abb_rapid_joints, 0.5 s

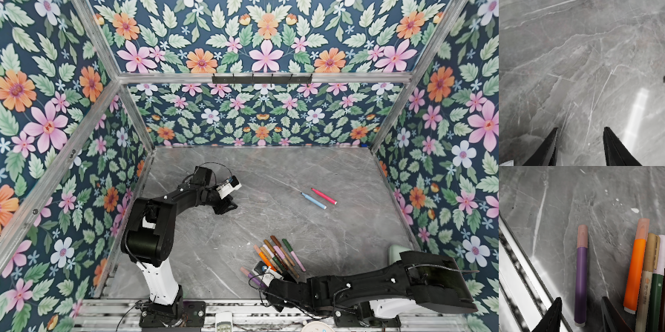R joints 86 81 30 -3 20 27, 79 7 52, 37 53 -76, 81 -59 -1, 42. L joints -10 105 61 -18 37 41, 379 132 71, 25 -65 -72, -89 -45 10, 41. Camera -113 57 903, 64 1 -77, 0 -100 -1
T_ROB_R: MoveAbsJ [86.3,81.3,29.8,-2.7,19.8,26.7], vmax, fine, tool0;
T_ROB_R: g_MoveTo 42.2;
T_ROB_L: MoveAbsJ [-10.2,104.8,60.8,-17.7,37.0,40.5], vmax, fine, tool0;
T_ROB_L: g_MoveTo 41.4;

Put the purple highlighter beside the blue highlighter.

T_ROB_R: MoveAbsJ [86.7,82.6,29.0,1.6,22.7,27.3], vmax, fine, tool0;
T_ROB_R: g_MoveTo 41.8;
T_ROB_L: MoveAbsJ [-10.4,105.1,60.2,-16.7,37.1,41.2], vmax, fine, tool0;
T_ROB_L: g_MoveTo 42.2;
